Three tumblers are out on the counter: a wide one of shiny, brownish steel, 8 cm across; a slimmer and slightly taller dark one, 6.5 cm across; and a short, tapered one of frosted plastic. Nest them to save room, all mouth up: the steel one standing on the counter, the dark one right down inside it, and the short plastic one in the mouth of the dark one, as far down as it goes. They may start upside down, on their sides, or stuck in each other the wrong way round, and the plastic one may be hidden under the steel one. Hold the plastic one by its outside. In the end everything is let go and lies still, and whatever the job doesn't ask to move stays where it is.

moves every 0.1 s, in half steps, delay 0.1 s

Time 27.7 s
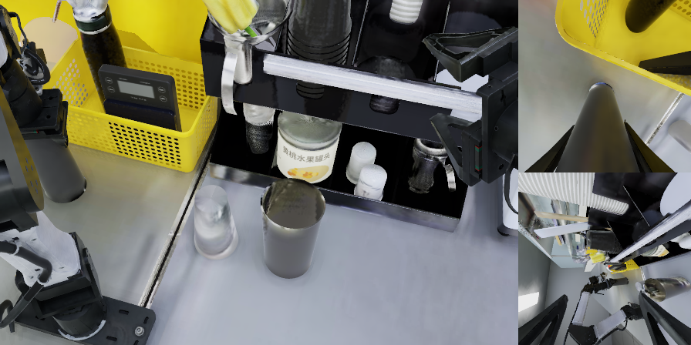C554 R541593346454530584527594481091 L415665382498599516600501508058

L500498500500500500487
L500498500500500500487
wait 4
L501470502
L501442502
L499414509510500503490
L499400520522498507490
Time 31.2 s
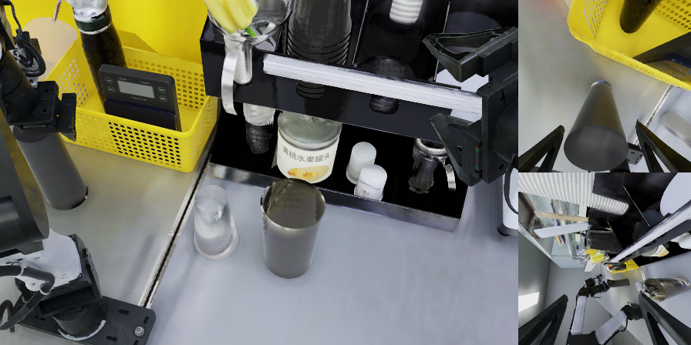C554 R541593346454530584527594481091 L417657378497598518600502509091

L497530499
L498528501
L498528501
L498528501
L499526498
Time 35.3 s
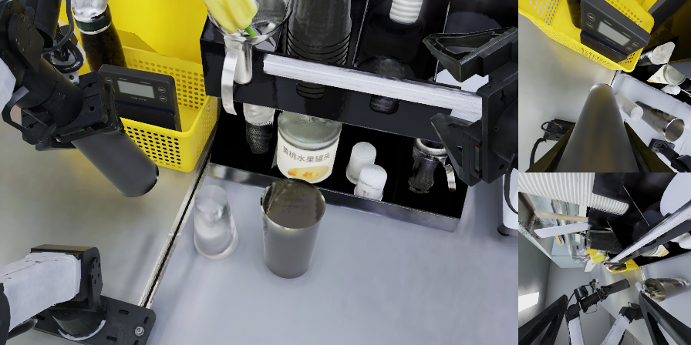C554 R541593346454530584527594481091 L447638364519593532596475513057

L566442470515498466490
L576436464517500461490
L580432463519502456490
L578434459516502453490
L562444465510500460490
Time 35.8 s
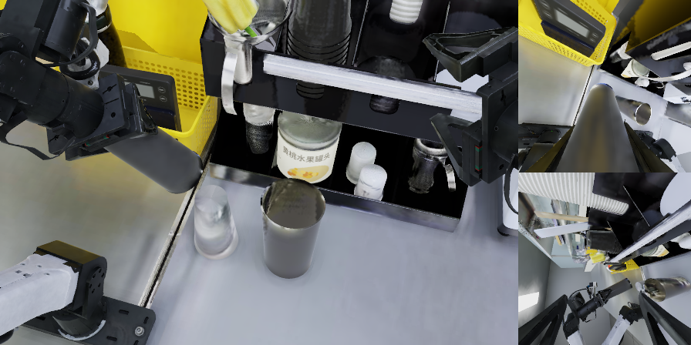C554 R541593346454530584527594481091 L463630357541582540589455504057

L559452464505500457490
L562456467506500455490
L544470475502498467490
L539472479502496467490
L547468488506498461490
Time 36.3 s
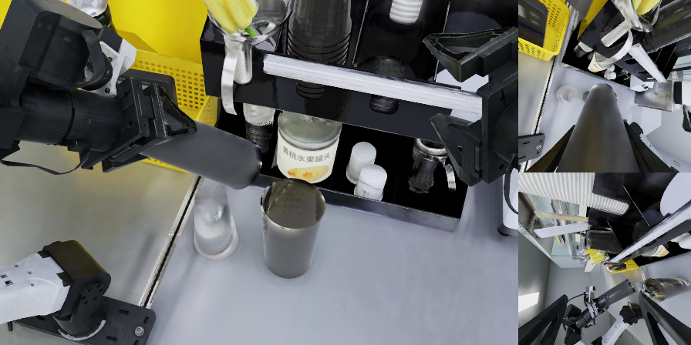C554 R541593346454530584527594481091 L475623351561568540576435495057

L558460488512500454490
L557462491510498453490
L556464495510494453490
L554466501510492453490
L551464504511490455490
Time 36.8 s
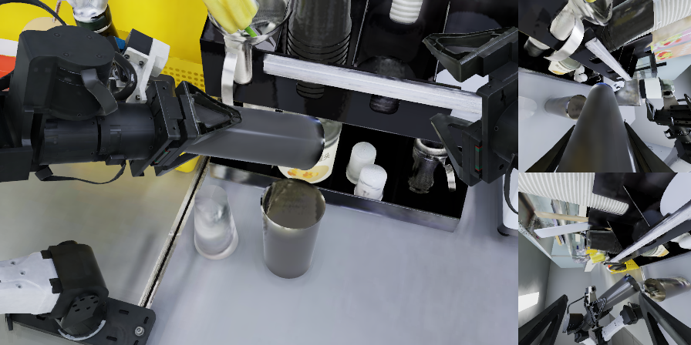C554 R541593346454530584527594481091 L491616349581541541551415485057

L546464508512488454490
L543462507512486454490
L540464508513486456490
L521478509507486474490
L519486510507486480490
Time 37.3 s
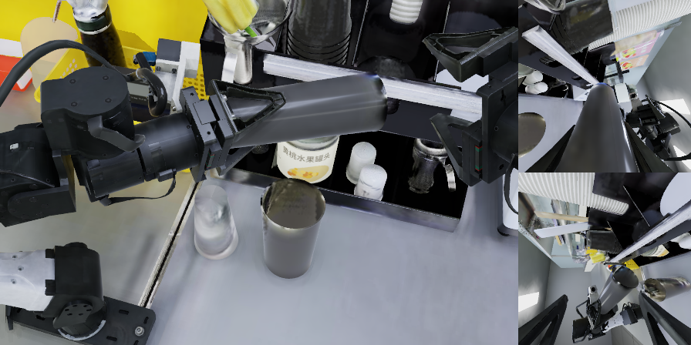C554 R541593346454530584527594481091 L504609349589507546519405477057

L521478505510488475490
L522472502511490472490
L512486504508492486490
L510488503507492491490
L508478499510494487490
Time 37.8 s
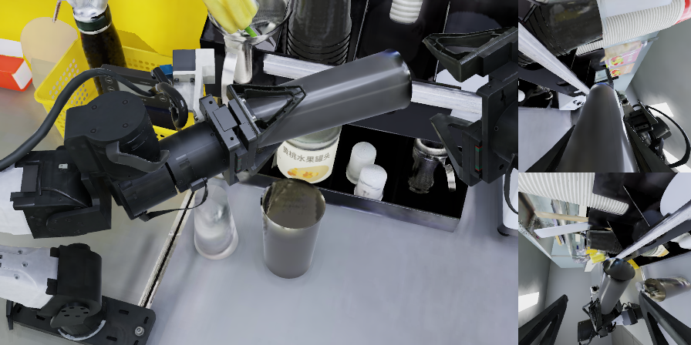C554 R541593346454530584527594481091 L509607349587493550507404475057

L509476496509496486490
L507482497508496488490
L509482495509496490490
L509482495511496489490
L507484495509498490490
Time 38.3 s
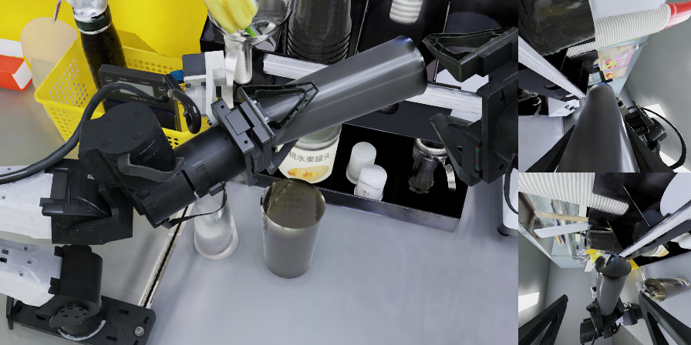C554 R541593346454530584527594481091 L513605349584482551498404471057

L501486497506498493490
L499488496506498498490
L496484495
L496482495
L496482495
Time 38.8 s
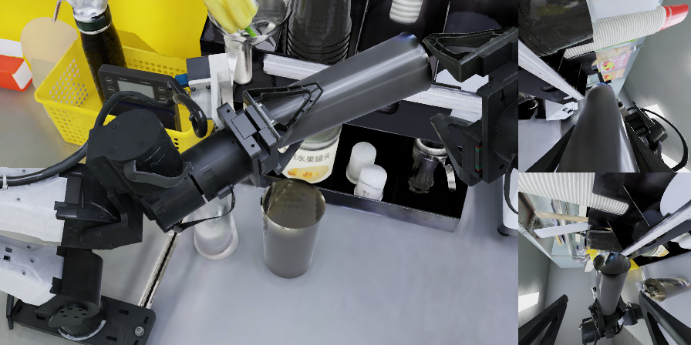C554 R541593346454530584527594481091 L514606349583481552498405469057

L496482495
L496484495
L495486498
L496486500
L496486500
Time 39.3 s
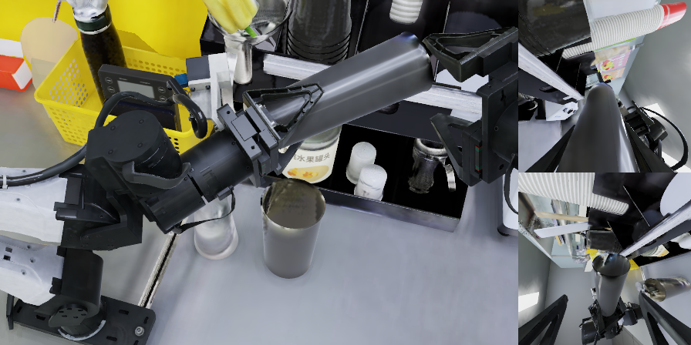C554 R541593346454530584527594481091 L514605349583480552498405468057

L496486500
L497488499
L497490499
L500492500
L500492500
L500492500
L500492500
L500492500
L500494500
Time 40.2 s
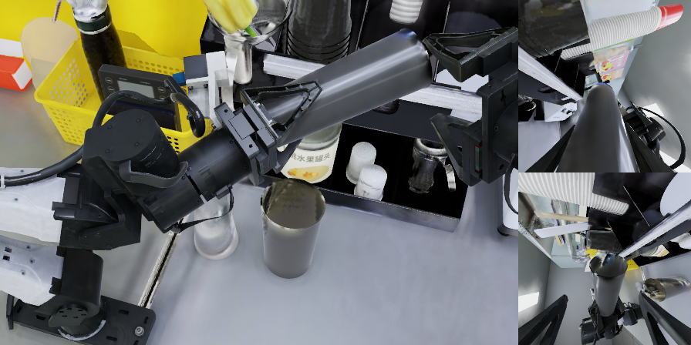C554 R541593346454530584527594481091 L513604349583479552497406467057

hold
hold
hold
R496510517
R494518534
R485528551
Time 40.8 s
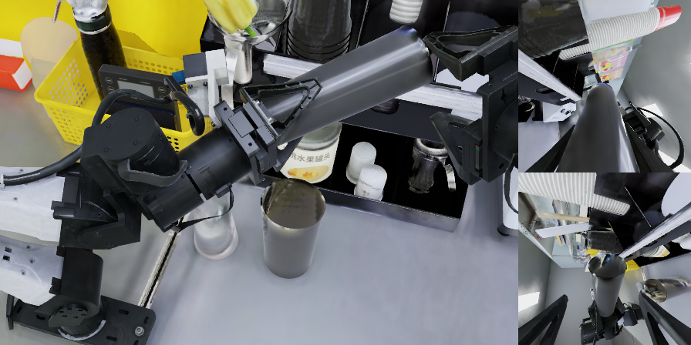C554 R541592347454528584527595484091 L513604349583479552496406467057

R479548557490500502500
R480550553487500501500
R487542537490502502500
R489532528492504501500
R489530526493504503500
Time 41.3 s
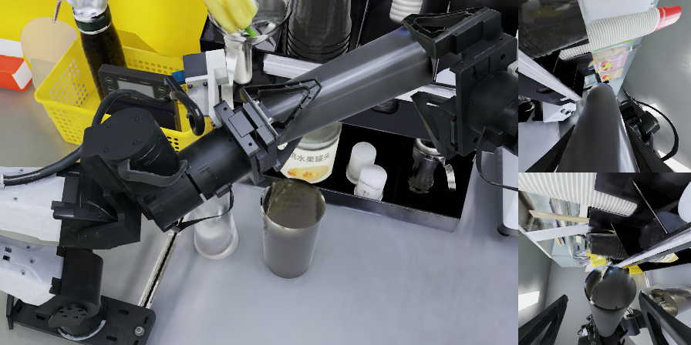C554 R538595356453528584528595484091 L513604349583479552496406467057

R489530526493504503500
R490532525493504503500
R490534523492502501500
R492532523492502501500
R491532521492502501500
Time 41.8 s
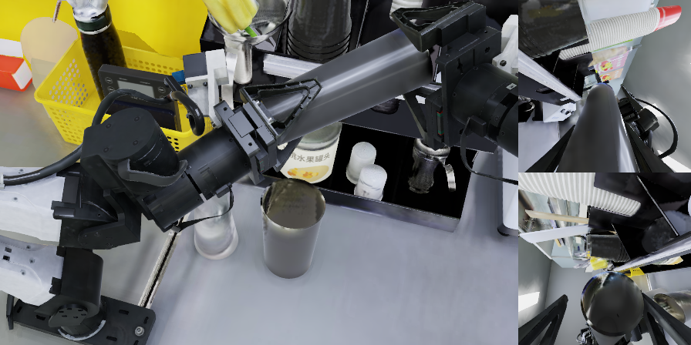C554 R536596359454528584527595484091 L513604349583479552496406467057

R492532518492502501500
R494526511492502501500
R495526508492502501500
R497524508493502503500
R496522506494502502500
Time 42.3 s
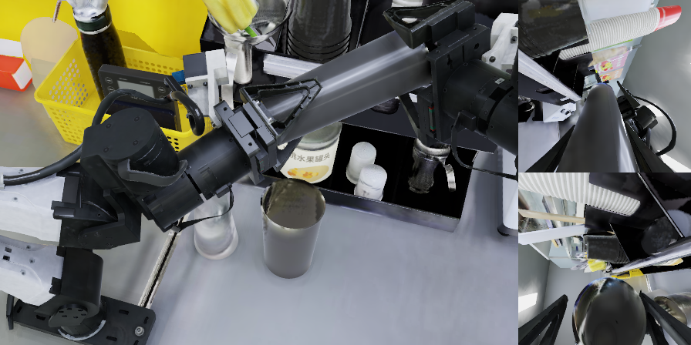C554 R535597361454529584528594483091 L513604349583479552496406467057

R498522505494502502500
R498524505493502503500
R498520505494502502500
R499512503
R499506503
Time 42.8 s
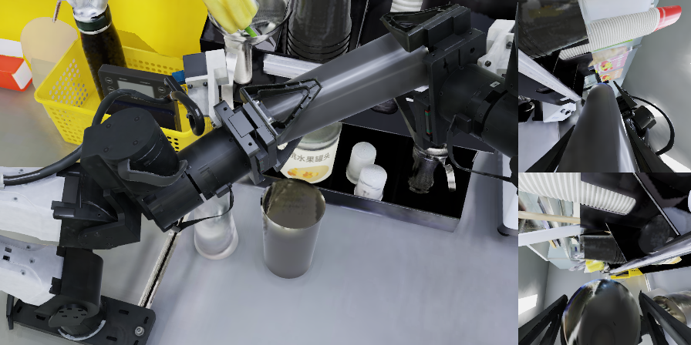C554 R534600362454530584527594481091 L513604349583479552496406467057

hold
hold
R500500500500500500460
R500500500500500500460
R500500500500500500478
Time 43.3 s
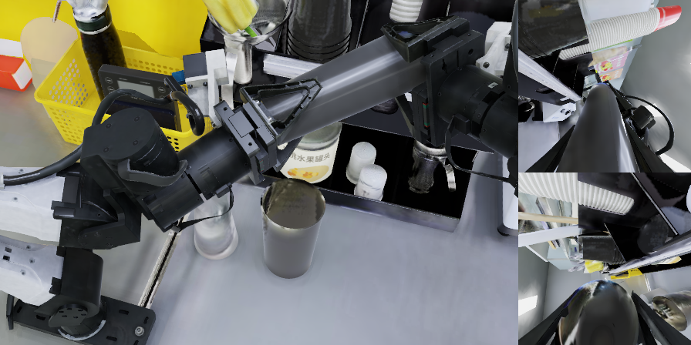C554 R534600362454530584526594481065 L513604349583479552497405467057

R499502498499500498484
R500502500499500498484
R500502500499500498484
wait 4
L500500500499500498535
L500498500499500498535
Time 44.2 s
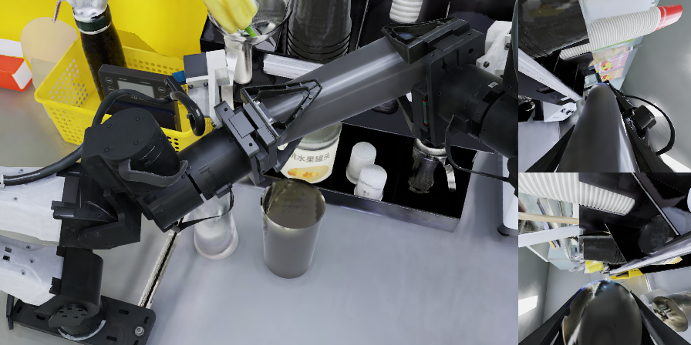C554 R534600362455530584527594480065 L513603349583479552496406467063

L500504500501500502522
R501488497 L503516501
R501488497 L503516501
R501488497 L504514499
R501488497 L482520486
